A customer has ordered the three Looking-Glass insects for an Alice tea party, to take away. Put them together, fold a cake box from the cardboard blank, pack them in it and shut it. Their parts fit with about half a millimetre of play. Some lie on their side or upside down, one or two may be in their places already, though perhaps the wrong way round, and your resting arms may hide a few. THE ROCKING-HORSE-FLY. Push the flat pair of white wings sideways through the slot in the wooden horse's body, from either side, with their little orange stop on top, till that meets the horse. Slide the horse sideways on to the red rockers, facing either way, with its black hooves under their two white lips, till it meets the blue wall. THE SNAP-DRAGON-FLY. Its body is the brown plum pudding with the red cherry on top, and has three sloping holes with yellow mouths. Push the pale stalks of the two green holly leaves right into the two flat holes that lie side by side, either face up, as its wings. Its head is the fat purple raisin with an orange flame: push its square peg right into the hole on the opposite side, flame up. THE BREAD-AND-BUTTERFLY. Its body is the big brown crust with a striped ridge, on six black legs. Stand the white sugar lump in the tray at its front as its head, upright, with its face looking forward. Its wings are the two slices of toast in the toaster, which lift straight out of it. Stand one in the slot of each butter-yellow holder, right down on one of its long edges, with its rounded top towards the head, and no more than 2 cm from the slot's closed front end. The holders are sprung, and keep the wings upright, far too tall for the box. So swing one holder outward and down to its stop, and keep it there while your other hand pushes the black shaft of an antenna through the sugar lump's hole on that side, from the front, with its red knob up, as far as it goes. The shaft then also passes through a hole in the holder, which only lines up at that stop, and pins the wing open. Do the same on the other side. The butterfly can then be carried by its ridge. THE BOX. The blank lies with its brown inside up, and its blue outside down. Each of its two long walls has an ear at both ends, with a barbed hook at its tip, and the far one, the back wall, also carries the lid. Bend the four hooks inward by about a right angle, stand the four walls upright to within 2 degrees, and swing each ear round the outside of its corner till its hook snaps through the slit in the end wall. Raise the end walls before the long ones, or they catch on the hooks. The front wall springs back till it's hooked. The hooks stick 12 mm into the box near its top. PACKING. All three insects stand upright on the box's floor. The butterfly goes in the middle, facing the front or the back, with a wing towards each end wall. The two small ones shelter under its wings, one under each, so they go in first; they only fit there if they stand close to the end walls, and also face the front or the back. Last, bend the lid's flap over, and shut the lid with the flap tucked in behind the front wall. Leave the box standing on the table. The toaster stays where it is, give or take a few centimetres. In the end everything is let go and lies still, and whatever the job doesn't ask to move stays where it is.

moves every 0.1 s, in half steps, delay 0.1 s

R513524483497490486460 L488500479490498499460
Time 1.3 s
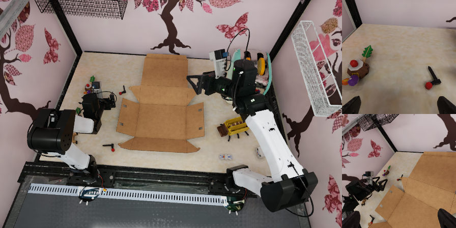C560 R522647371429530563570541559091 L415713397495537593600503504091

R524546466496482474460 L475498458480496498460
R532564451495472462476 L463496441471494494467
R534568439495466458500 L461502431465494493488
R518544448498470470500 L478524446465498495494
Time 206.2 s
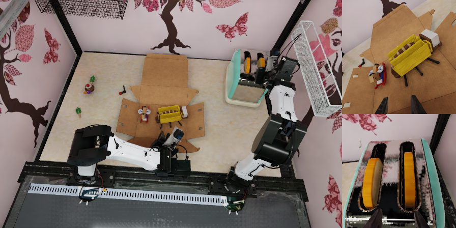C560 R604679407505555583600502492039 L495704340501534594583553480027

R540466523516516493500
R538466523514514493500
R538470525514514493500
R536474525512514493500
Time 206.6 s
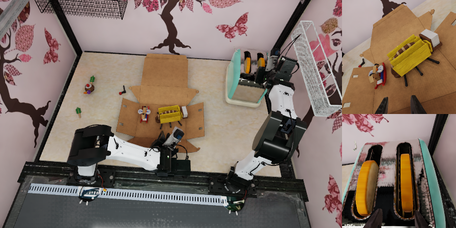C560 R606680408506554584600503491039 L495704340501534594583553480027

R536472525514514493500
R536466523513514491500
R534462520513512491500
R531460516513512491500
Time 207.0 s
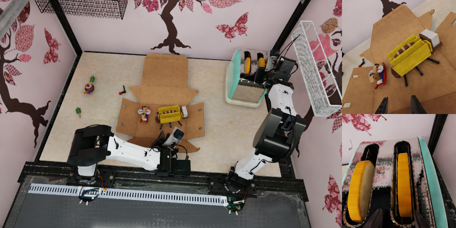C560 R606682410507555583599503490039 L495704340501534594583553480027

R529458514513512491500
R529460514513512491500
R529462514512512493500
R529462512512512493500
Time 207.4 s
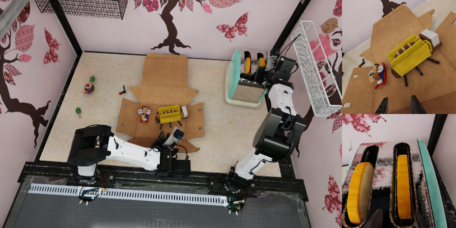C560 R607682410507554584599503490039 L495704340501534594583553480027

R529462512512512493500
R529464512512512493500
R529462512512512493500
R529462512512512493500
R529462512512512493500
R529462512512512493500
R529464512512512493500
R525468510510510493500
R519478507506508496500
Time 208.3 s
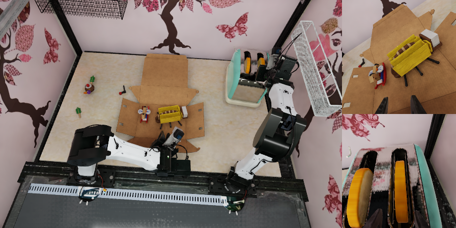C560 R608679412510552585599501488039 L495704340501534594583553480027

R514488503504506498500
R514490503504506498500
R512492501502506498500
R512492501
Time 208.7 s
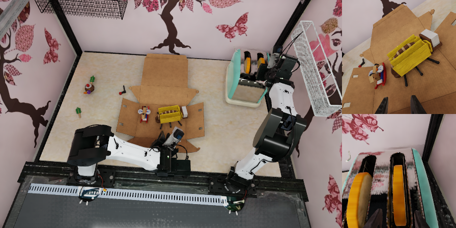C560 R609678412511551586599501487039 L495704340501534594583553480027

R512492501
R510494501
R510492501
R510492501
R510494501
R510492501
R510492501
R510492501
R510494501
R508494503502506498500
R506496504502506498500
R504498506502508500500
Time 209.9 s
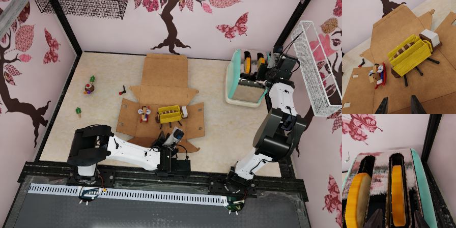C560 R609678412512551585599501486039 L495704340501534594583553480027

R501498508504508500500
R498498506502506500500
R500500504
hold
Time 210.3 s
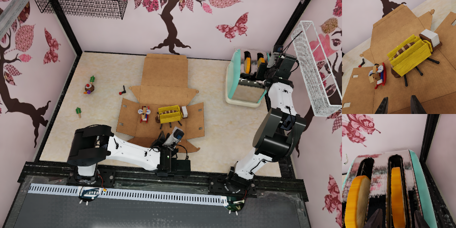C560 R609678413514550585599501483038 L495704340501534594583553480027

hold
hold
R503508514
R504514524
R504514530
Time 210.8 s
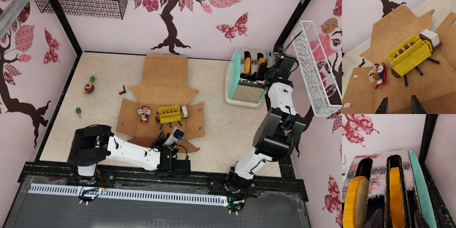C560 R610679413515550585598501482038 L495704340501534594583553480027

R504504522
R504494520
R503490518506502498500
R504494520506500498500
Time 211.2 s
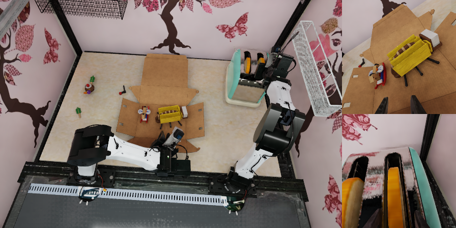C560 R610682416515551584598501482038 L495704340501534594583553480027

R504500520
R504500520
R504496520
R501492514
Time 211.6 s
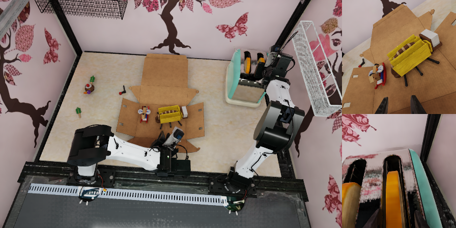C560 R611683419515551585598501482038 L495704340501534594583553480027

R499492510
R498492506
R498492504
R500492504
R500492504
R500492504
R500492504
R500492504
R500492504
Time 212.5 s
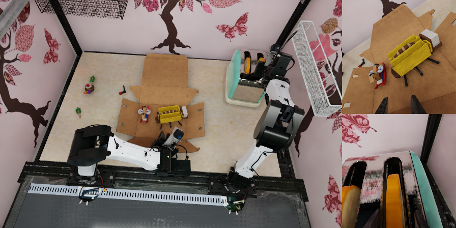C560 R611683420515550585598501482038 L495704340501534594583553480027

R500496504
hold
hold
hold
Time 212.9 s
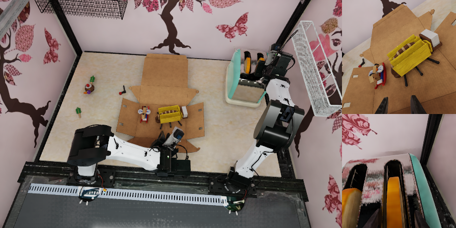C560 R611682420516549586598500482038 L495704340501534594583553480027

R498500500500500500495
R498500500500500500495
R500500500500500500492
R500500500500500500492
R500500500500500500492
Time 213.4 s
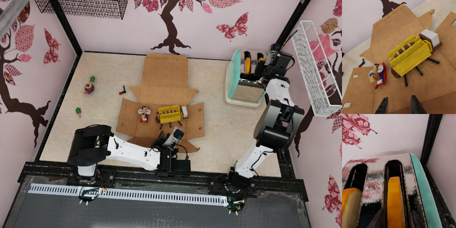C560 R611682420515549586598500482030 L495704340501534594583553480027

R500500500500500500492
R500500500500500500492
R500500500500500500492
R500500500500500500492
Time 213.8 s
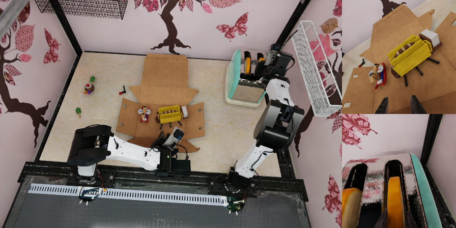C560 R611682420515549586598500482018 L495704340501534594583553480027

R500500500500500500493
R500500500500500500494
R500500500500500500495
R500500500500500500495
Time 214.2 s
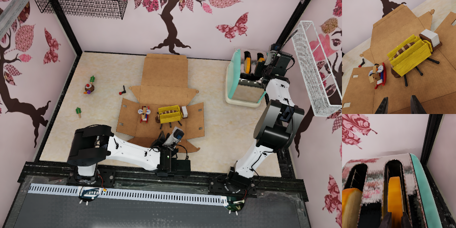C560 R611682420516549586598500482011 L495704340501534594583553480027

R500500500500500500495
R500500500500500500495
R500500500500500500495
R500500500500500500495
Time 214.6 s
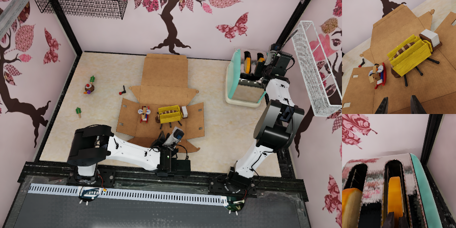C560 R611682420515549586598500482006 L495704340501534594583553480027

R500500500500500500495
R500500498500500500506
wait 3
R500490498
R500478498
R500468498
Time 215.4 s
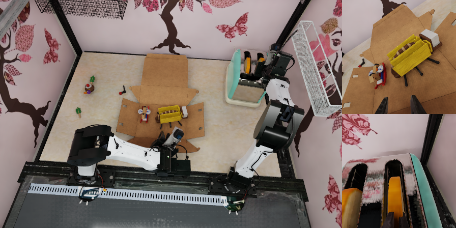C560 R611682420516549586598500482007 L495704340501534594583553480027

R500460496
R498452494
R497444490
R497434488
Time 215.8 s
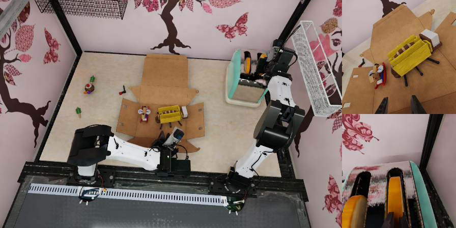C560 R611676421516548586598500482007 L495704340501534594583553480027

R497432486
R495432482
R495434482
R495438480494500500500
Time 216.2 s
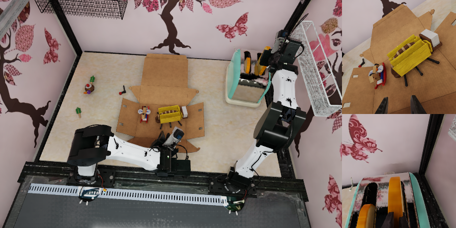C560 R611664422516547587598500482007 L495704340501534594583553480027

R495442480492500503500
R497470482490500503500
R497498486490500503500
R497526488488500503500
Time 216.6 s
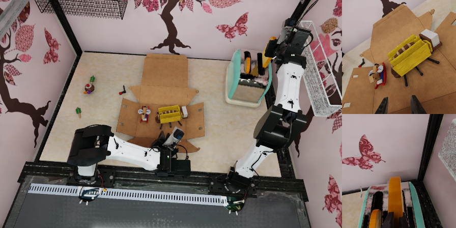C560 R611652421516544588598500482007 L495704340501534594583553480027

R499530490488500503500
R499526492490500503500
R499522492492500503500
R500522494492500503500
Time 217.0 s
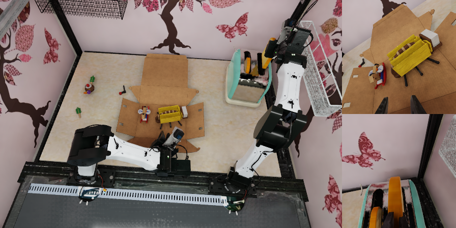C560 R611653420516546587598500482007 L495704340501534594583553480027

R500520494492500503500
R500520494492500503500
R500518494494500502500
R500514494
R500514494
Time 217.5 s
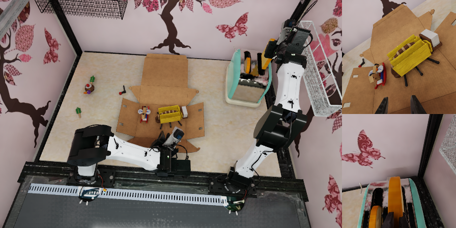C560 R611654420516547587598500482007 L495704340501534594583553480027

R500514494
R500514494
R500514494
R500514494
R500514494
R500514494
R500514494
R500514494
R500510494
R502502496
R502498496
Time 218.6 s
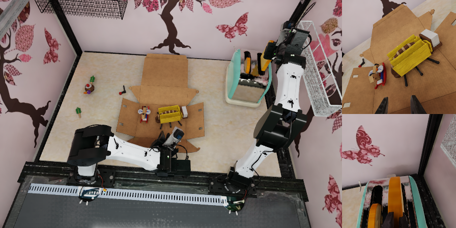C560 R611656420515549586598501482007 L495704340501534594583553480027

R502498496
R502496498
R502496498
R502496498
R502496498
R502496498
R502496498
R502496498
R502488498
R502482498
R500472496
R498462496502500500500
R471450484497500516500
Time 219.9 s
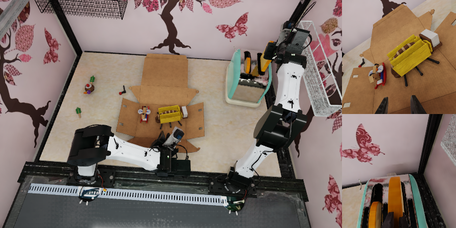C560 R610655419515550585598501482007 L495704340501534594583553480027

R444444470492500533500
R421454460487498545500
R406472455484496553500
R427496461483496543500
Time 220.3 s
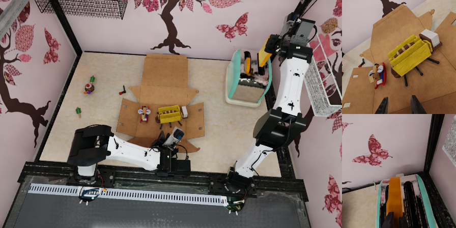C560 R604645416510552585597512481007 L495704340501534594583553480027

R427502457479498546500
R420498454479500546500
R433492463487500537500
R425498462483500539500
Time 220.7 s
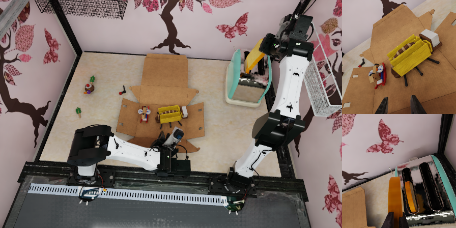C560 R594645411499561579593530478007 L495704340501534594583553480027

R422498454479500544500
R435488459487500535500
R427490457485502535500
R422498452479504540500
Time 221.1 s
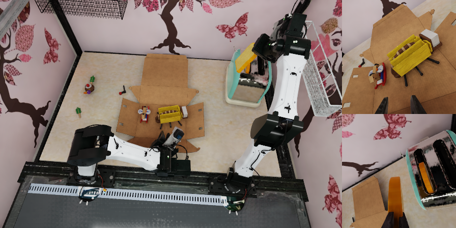C560 R585646407489567574586544474007 L495704340501534594583553480027

R433492457484502533500
R428486451482504533500
R424484448481506536500
R434480453484504529500
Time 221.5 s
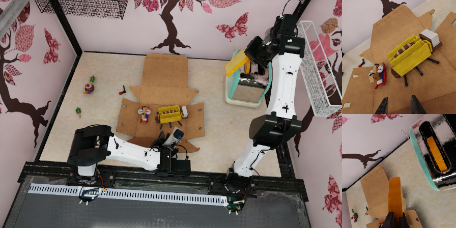C560 R575650403480572566577553465007 L495704340501534594583553480027

R428486447480504532500
R426490443476508534500
R436490451482506529500
R430490447478506530500
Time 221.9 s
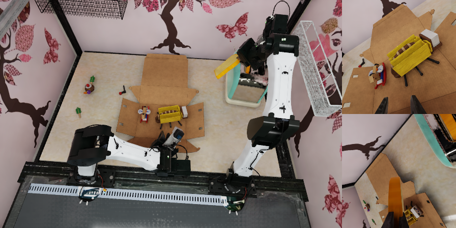C560 R565651398472576558568559456007 L495704340501534594583553480027

R428496443474510532500
R438498449476508526500
R432504445472508526500
R429508441468512528500
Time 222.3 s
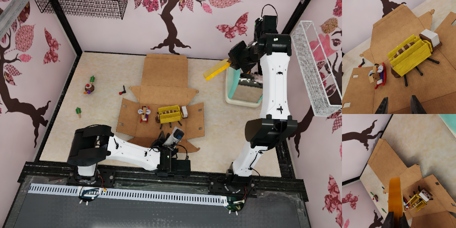C560 R556652393464579550559561446007 L495704340501534594583553480027

R440506446472510524500
R434510445470510524500
R432512443466512525500
R440512448469510520500
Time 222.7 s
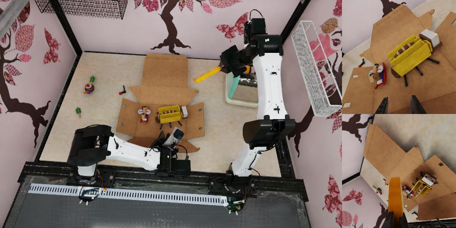C560 R546655388459582541550558435007 L495704340501534594583553480027

R436514445467512521500
R436518445463516521500
R442516448467514517500
R438516447465514517500
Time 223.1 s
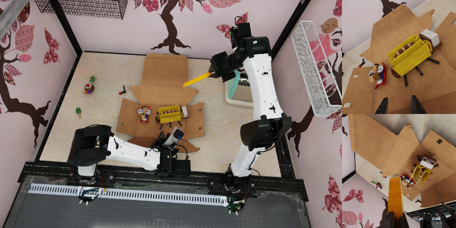C560 R536660382454584530541549423007 L495704340501534594583553480027

R438520447463516517500
R446522450465514515500
R442526448465514513500
R440526450465516511500
